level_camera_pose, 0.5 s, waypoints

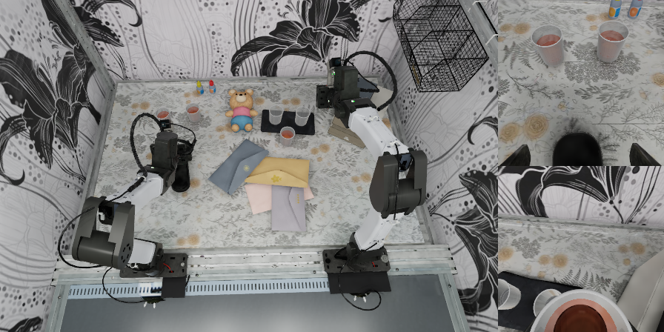R 251 787 685, -7 60 79, 100 -1 10, 50. L -257 882 536, -9 59 80, 99 0 11, 76. Camera 995, 0 89 46, 100 0 0
R563697421493560579600499510050 L436721384491559580599500511076

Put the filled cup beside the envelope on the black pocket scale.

R584692424503558581600500497048
